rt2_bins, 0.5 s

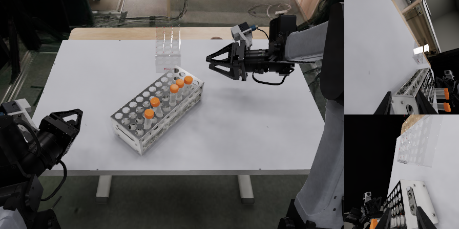R 446 -114 99, 26 93 -28, 20 -33 -92, 36. L 261 218 101, 90 -24 -37, 18 -55 82, 37. Camera -61 3 570, 58 -1 -82, -1 -100 0

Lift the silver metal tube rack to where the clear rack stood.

0 134 145 121 127 131 169 160 120 107 124 139 127 177 158
